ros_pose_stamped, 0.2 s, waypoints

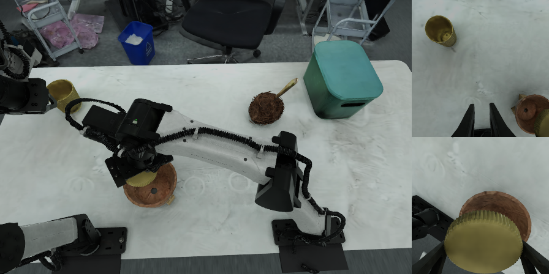R 152 145 168, 5 25 -97, 51 -84 -19, 91. L 276 339 285, 44 -6 -90, -4 -100 5, 19. Camera -59 -8 728, 46 -3 -89, -4 -100 1
right_pose: {position: {x: 0.1520, y: 0.1447, z: 0.1678}, orientation: {x: -0.957, y: -0.259, z: -0.059, w: 0.116}}
right_gripper: {position: 0.0908}
left_pose: {position: {x: 0.2762, y: 0.3386, z: 0.2848}, orientation: {x: 0.974, y: -0.013, z: 0.225, w: 0.026}}
left_gripper: {position: 0.0192}

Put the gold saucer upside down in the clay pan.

right_pose: {position: {x: 0.1404, y: 0.1268, z: 0.1401}, orientation: {x: -0.973, y: -0.227, z: -0.018, w: 0.038}}
right_gripper: {position: 0.0838}
left_pose: {position: {x: 0.2730, y: 0.3424, z: 0.2953}, orientation: {x: 0.972, y: -0.014, z: 0.233, w: 0.009}}
left_gripper: {position: 0.0204}
